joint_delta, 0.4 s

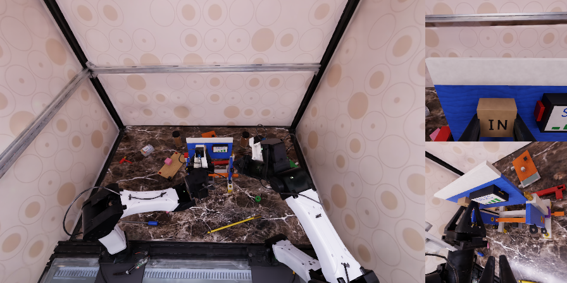R joints 20 59 70 -51 -20 37, 253 -149 309, 56 58 -59, 10 -75 -65, 4. L joints -63 99 59 41 -64 1, 336 -10 270, 100 3 0, 3 -100 -1, 36. Camera -121 -72 885, 64 2 -77, 2 -100 -1

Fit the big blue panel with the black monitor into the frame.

R500500500500500500499 L502517482538502505464
